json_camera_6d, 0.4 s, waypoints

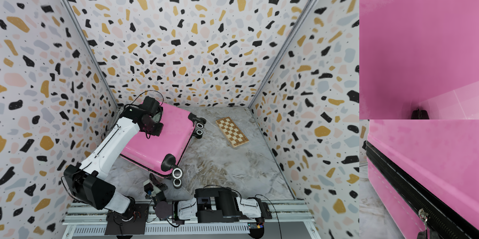R -147 299 669, -45 -69 56, 87 -49 10, 5. L -125 61 688, 12 31 94, 94 27 -21, 0. Camera 802, 1 -64 -77
{"right": {"position": [-0.147, 0.299, 0.669], "rotation": [-0.209, -0.532, -0.821, 0.866, -0.490, 0.097], "gripper": 0.005}, "left": {"position": [-0.125, 0.061, 0.688], "rotation": [0.321, -0.912, 0.256, 0.940, 0.273, -0.206], "gripper": 0.000}}

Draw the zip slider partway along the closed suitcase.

{"right": {"position": [-0.175, 0.293, 0.678], "rotation": [-0.279, -0.478, -0.833, 0.833, -0.552, 0.038], "gripper": 0.000}, "left": {"position": [-0.124, 0.074, 0.696], "rotation": [0.335, -0.891, 0.307, 0.937, 0.279, -0.212], "gripper": 0.000}}
